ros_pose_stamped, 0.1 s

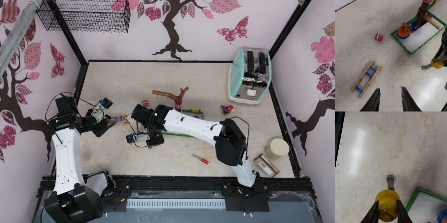R 187 116 98, -3 22 -98, 95 31 4, 26. L 239 278 199, 50 -50 -71, -71 -70 0, 31. Camera -120 42 918, 49 0 -87, 0 -100 0
right_pose: {position: {x: 0.1868, y: 0.1156, z: 0.0978}, orientation: {x: -0.582, y: -0.806, z: -0.078, w: 0.077}}
right_gripper: {position: 0.0263}
left_pose: {position: {x: 0.2390, y: 0.2777, z: 0.1986}, orientation: {x: 0.853, y: -0.357, z: 0.352, w: 0.146}}
left_gripper: {position: 0.0310}

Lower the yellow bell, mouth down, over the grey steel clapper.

right_pose: {position: {x: 0.1843, y: 0.1205, z: 0.1017}, orientation: {x: -0.504, y: -0.854, z: -0.068, w: 0.104}}
right_gripper: {position: 0.0000}
left_pose: {position: {x: 0.2390, y: 0.2778, z: 0.1984}, orientation: {x: 0.853, y: -0.357, z: 0.352, w: 0.146}}
left_gripper: {position: 0.0313}
